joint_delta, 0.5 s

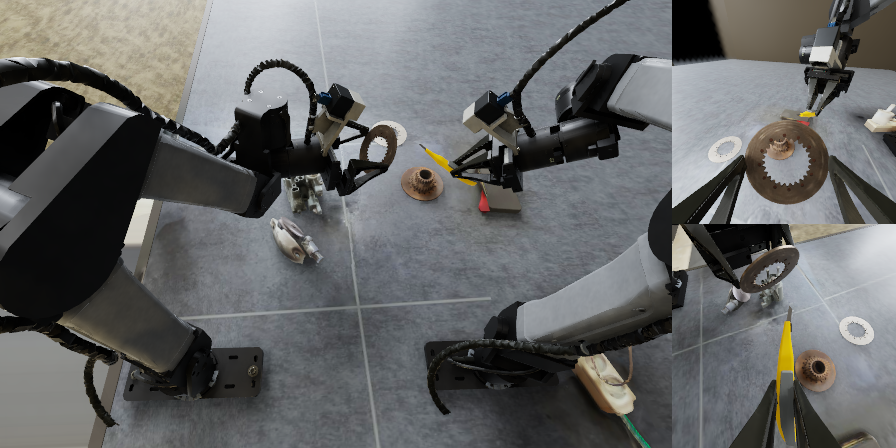R joints -20 93 65 -66 -51 -94, 293 -201 142, 22 74 -64, 95 -31 -3, 18. L joints -23 97 37 47 50 8, 317 -50 164, 26 -95 -14, -96 -27 3, 85. Camera -40 29 547, 49 -4 -87, -3 -100 2

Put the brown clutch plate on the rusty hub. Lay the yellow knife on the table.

R463344459544599781482 L409513646186307541485
